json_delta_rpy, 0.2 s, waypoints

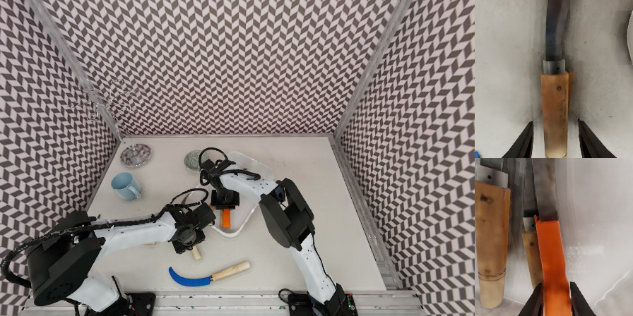R 319 -6 40, 0 0 -100, 3 -100 0, 25. L 198 124 18, 15 9 -98, 51 -86 0, 45. Camera -41 -58 798, 63 1 -78, 0 -100 -1

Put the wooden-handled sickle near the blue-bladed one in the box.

{"right": {"grip": 0.00}, "left": {"position": {"x": 0.1, "y": -0.2, "z": 0.1}, "rotation": {"roll": 0.0, "pitch": 0.1, "yaw": 0.1}, "grip": 0.44}}
